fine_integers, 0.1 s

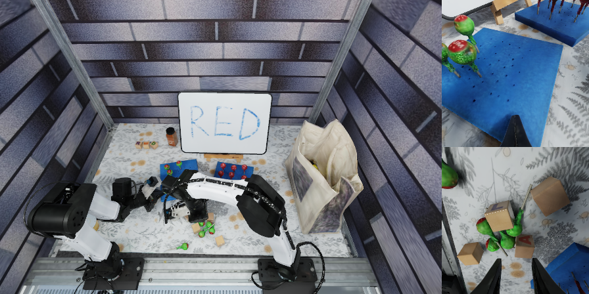R 172 2 77, 0 -12 -99, 98 17 -3, 35. L 293 182 30, 54 -67 -50, -79 -61 -5, 0. Camera -142 -76 873, 64 0 -77, 0 -100 0
17178,247,7720,19648,23474,-1492,3521,29282,18152,3034,21499,-11002,12772,0

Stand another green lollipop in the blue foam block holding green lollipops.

17016,563,7348,19489,24850,-2940,3498,28319,18265,1885,21901,-10721,11959,0
